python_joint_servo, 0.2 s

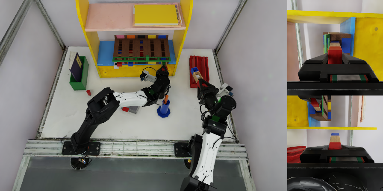R joints -22 28 29 -5 -37 87, 257 -301 294, 97 26 -5, 5 1 100, 24. L joints -59 126 88 28 -48 -100, 404 -139 207, 98 -18 -10, -10 -2 -99, 24. Camera -198 -24 969, 49 -1 -87, 1 -100 1
right.servo_j([-0.382, 0.490, 0.514, -0.096, -0.654, 1.523])
right.gripper.move(0.024)
left.servo_j([-1.028, 2.194, 1.543, 0.480, -0.846, -1.744])
left.gripper.move(0.024)

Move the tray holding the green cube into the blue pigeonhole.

right.gripper.move(0.019)
left.servo_j([-0.992, 2.261, 1.557, 0.623, -0.816, -1.656])
left.gripper.move(0.019)
